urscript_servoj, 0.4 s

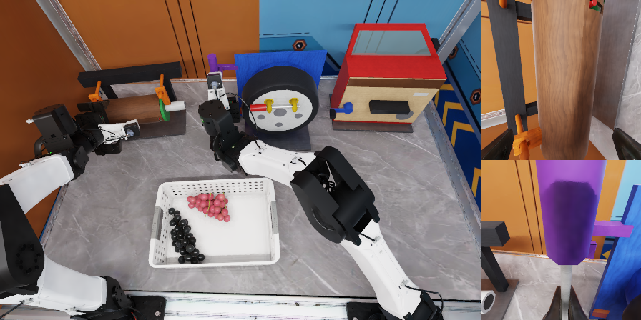R joints 46 140 106 26 38 6, 535 100 158, 98 13 -13, 13 -99 -1, 7. L joints 18 94 52 11 19 95, 460 393 143, 87 -6 -48, -49 -7 -87, 98. Camera -5 -11 720, 50 7 -86, 3 -100 -6
servoj([0.8096, 2.4396, 1.8424, 0.4527, 0.6712, 0.1120]) # right
rq_move(237) # right
servoj([0.3086, 1.6407, 0.9090, 0.1992, 0.3267, 1.6523]) # left
rq_move(1) # left

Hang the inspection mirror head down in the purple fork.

servoj([0.8111, 2.4404, 1.8533, 0.4361, 0.6901, 0.1135]) # right
rq_move(255) # right
rq_move(0) # left
